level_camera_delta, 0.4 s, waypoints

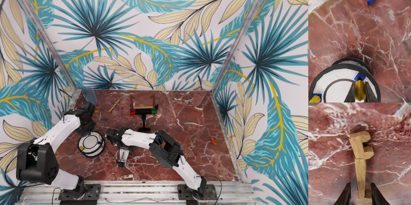R -141 892 346, 3 98 20, -98 -1 19, 33. L -385 791 409, -27 94 18, 55 0 83, 15. Camera 911, 2 78 63, 100 -2 0

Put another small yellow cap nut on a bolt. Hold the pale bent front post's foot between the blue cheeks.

R501505500500500499496 L500500500500500500485
